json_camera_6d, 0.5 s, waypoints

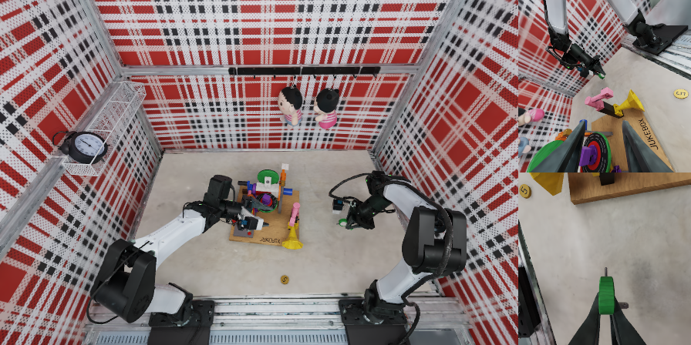R 336 197 858, -36 64 68, 18 -66 73, 12. L 25 144 747, 95 21 24, -24 97 8, 52. Camera 880, 0 -64 -77
{"right": {"position": [0.336, 0.197, 0.858], "rotation": [-0.914, -0.387, -0.121, 0.183, -0.661, 0.727], "gripper": 0.012}, "left": {"position": [0.025, 0.144, 0.747], "rotation": [0.218, 0.129, -0.967, -0.238, 0.968, 0.076], "gripper": 0.052}}

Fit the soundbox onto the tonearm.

{"right": {"position": [0.280, 0.213, 0.806], "rotation": [-0.896, -0.236, -0.377, -0.102, -0.716, 0.691], "gripper": 0.000}, "left": {"position": [0.061, 0.171, 0.726], "rotation": [-0.029, 0.331, -0.943, -0.331, 0.887, 0.321], "gripper": 0.052}}
